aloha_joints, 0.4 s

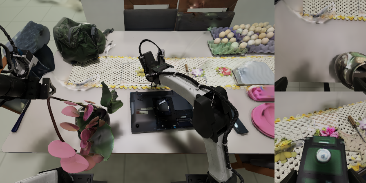R joints 31 129 109 -34 40 35, 531 -114 138, 72 -32 -62, -34 -94 9, 73. L joints 13 76 99 -83 6 12, 277 353 319, 50 1 -87, -1 -100 -2, 94. Camera 3 3 719, 56 1 -83, 1 -100 -1
[0.218, 1.331, 1.723, -1.449, 0.098, 0.202, 1.00, 0.545, 2.249, 1.905, -0.599, 0.699, 0.615, 0.78]

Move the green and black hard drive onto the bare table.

[0.218, 1.331, 1.723, -1.449, 0.098, 0.202, 1.00, 0.416, 1.878, 1.441, -0.441, 0.523, 0.465, 0.35]
